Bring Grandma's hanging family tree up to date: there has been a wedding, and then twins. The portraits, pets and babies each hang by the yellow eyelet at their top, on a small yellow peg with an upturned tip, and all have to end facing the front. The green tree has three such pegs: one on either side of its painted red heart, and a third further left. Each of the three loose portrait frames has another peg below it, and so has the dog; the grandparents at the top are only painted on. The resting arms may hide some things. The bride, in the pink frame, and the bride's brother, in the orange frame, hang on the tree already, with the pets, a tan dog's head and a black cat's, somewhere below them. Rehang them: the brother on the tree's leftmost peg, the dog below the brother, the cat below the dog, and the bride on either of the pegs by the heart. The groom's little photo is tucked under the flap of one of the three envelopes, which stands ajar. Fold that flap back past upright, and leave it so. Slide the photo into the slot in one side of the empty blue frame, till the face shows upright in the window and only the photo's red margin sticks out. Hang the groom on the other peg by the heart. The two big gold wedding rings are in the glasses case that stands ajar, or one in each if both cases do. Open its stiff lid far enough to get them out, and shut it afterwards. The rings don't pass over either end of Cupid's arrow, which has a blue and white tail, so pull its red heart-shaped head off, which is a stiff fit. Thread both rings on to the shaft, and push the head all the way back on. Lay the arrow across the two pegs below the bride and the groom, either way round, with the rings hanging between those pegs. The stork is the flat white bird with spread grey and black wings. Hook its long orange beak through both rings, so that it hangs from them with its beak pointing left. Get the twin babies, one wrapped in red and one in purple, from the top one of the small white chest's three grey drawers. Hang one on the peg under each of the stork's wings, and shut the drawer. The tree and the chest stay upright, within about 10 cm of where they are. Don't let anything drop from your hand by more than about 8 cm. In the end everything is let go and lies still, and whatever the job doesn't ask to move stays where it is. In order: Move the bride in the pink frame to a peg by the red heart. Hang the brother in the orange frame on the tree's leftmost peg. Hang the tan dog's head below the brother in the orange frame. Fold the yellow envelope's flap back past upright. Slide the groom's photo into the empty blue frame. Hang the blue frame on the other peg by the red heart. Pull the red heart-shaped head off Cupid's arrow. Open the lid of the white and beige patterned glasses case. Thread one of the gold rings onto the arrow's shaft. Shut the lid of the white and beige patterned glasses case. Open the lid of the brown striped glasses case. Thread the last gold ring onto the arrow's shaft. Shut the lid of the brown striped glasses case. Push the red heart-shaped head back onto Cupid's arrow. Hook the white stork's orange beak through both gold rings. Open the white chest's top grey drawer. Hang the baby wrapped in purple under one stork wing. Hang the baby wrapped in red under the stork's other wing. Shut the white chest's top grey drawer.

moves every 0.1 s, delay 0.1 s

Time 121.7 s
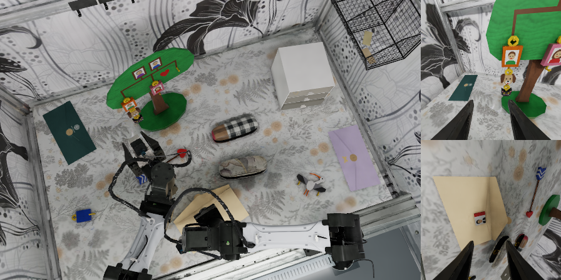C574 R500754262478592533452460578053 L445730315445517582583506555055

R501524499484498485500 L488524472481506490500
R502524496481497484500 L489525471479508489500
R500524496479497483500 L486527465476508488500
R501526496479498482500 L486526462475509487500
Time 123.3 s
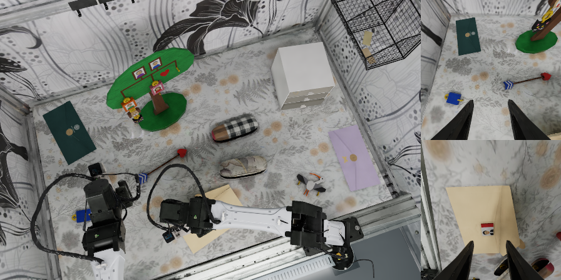C574 R495762263497600504448495585053 L430741283478579557594501534055

R507511499496499494500 L498496493495504497500
R507511500496499495500 L497495492494504497500
R507511499496499495500 L498496494495503498500
R507512499496499495500 L500498496496503498500
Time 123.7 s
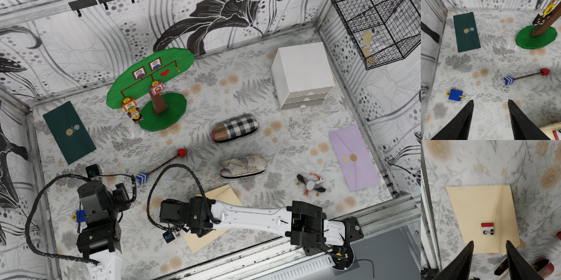C574 R495761263497600504448495585053 L429740281481582554595500532055

R507512499496499495500 L501500497497502499500
R507512499496499495500
R507512499496499495500
R507512499496499495500 L499498500
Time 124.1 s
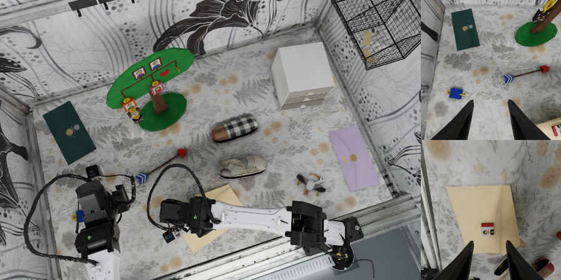C574 R495761262497600504448495585053 L430740280483583553595500531055

R507512500497499495500 L499498501
R507510500498499495500 L499498501
R506507499498499496500 L499498501
R505504499499499497500 L499498501
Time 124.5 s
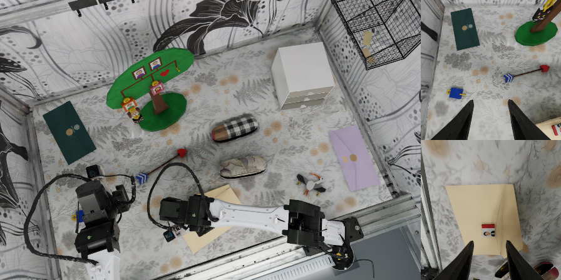C574 R495763263499600501447498585053 L430740280483583553595500531055

R504503499 L499498501
R504503500 L499498501
R504503500 L499498501
R504503500
